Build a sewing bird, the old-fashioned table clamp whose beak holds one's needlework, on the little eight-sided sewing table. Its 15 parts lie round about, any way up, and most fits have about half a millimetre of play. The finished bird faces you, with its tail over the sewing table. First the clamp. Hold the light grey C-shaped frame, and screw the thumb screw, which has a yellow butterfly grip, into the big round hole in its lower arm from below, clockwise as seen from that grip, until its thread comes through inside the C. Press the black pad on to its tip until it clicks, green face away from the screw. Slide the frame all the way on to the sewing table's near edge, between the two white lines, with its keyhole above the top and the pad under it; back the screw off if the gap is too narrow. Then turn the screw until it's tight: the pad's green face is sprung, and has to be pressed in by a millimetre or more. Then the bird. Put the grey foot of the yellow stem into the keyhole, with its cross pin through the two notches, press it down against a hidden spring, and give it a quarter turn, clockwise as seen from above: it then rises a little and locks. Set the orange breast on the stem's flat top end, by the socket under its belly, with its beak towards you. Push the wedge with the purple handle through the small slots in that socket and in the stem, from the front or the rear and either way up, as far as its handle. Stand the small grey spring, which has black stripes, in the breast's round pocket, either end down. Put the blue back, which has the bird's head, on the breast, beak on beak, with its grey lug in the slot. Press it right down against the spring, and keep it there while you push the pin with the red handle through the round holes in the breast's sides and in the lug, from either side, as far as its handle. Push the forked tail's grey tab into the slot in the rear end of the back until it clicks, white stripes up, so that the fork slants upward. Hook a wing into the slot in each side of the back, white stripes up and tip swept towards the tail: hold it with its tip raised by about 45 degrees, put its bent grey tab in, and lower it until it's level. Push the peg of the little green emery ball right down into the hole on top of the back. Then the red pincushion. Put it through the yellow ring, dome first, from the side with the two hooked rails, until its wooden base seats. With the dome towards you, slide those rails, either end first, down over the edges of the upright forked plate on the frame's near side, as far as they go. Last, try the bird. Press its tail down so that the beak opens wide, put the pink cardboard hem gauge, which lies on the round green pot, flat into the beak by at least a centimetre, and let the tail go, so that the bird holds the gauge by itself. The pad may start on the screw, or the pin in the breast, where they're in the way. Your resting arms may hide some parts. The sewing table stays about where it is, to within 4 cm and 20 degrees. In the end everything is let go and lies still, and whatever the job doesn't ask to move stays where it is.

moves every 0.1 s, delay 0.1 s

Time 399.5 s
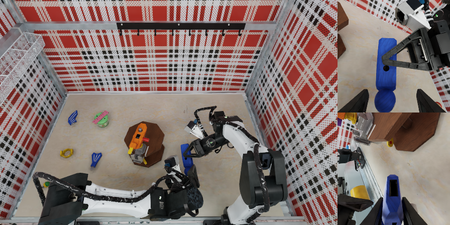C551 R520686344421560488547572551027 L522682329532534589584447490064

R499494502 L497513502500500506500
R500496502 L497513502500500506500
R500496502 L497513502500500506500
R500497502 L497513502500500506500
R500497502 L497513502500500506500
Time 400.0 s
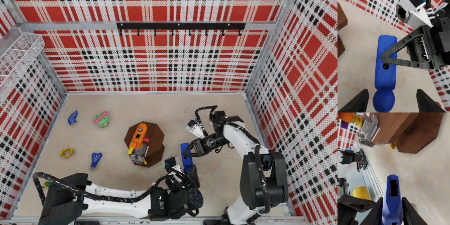C551 R520685344420559488545573551027 L522682329532534588584447490064

R500497501 L496513502500499506500
R500497502 L496513502500499506500
R500497502 L496513502500499505500
R500497502 L496513502500499505500
R500497502 L496513502500499505500
R500497502 L497513502500499505500
R500497502 L496513502500499505500
R500497501 L496512502500499505500
R500498501 L496511502500499505500
R500498501 L496510502500499505500
L496510502500499505500
L496510502500499505500
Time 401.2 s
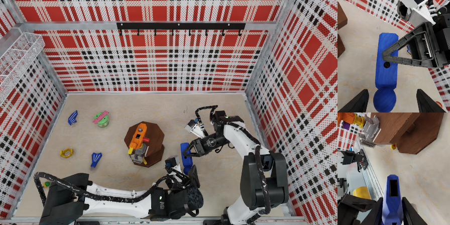C551 R520685344420558488545573551027 L522682329532534588585448490064

L496510502500499505500
L496510502500499505500
L496509501500500504500
L497506501500500503500
L498503500
L499502500
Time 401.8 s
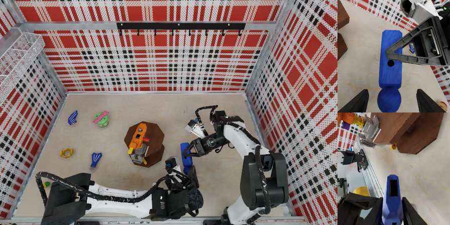C551 R520684344420558488545573551027 L522685329530535588586450490064

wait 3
L500503506500501502500
L501505513500503503500
L503506517500503503500
L506506515
L509503509500503499500
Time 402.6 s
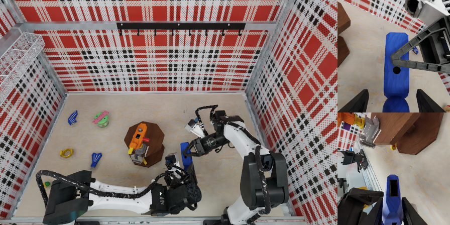C551 R520684344420558489545573552027 L520687335528537589588454491064

L510501505500503498500
L510499505500503497500
L509498506500502497500
L509497506500502497500
L509497506500502497500
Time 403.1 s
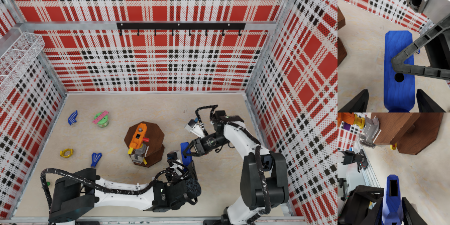C551 R520684344420558489545573552027 L521689337529537588589456489064

L510496506500502496500
L510494504500501496500
L509493502501501495500
L509490500501501495500
L509489500501501495500
